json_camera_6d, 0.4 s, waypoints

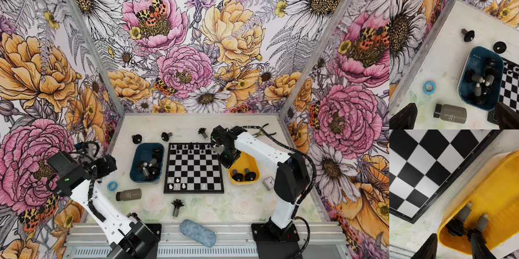R 171 171 856, 10 59 80, 71 -61 35, 42. L -380 147 697, -10 -7 99, 91 -41 6, 92. Camera 887, 1 -64 -77
{"right": {"position": [0.171, 0.171, 0.856], "rotation": [-0.697, -0.534, 0.479, 0.709, -0.610, 0.353], "gripper": 0.042}, "left": {"position": [-0.380, 0.147, 0.697], "rotation": [-0.401, -0.911, -0.100, 0.911, -0.408, 0.063], "gripper": 0.092}}

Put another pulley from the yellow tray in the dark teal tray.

{"right": {"position": [0.236, 0.189, 0.861], "rotation": [-0.369, -0.606, 0.705, 0.913, -0.377, 0.154], "gripper": 0.043}, "left": {"position": [-0.379, 0.147, 0.697], "rotation": [-0.399, -0.912, -0.098, 0.912, -0.406, 0.062], "gripper": 0.092}}
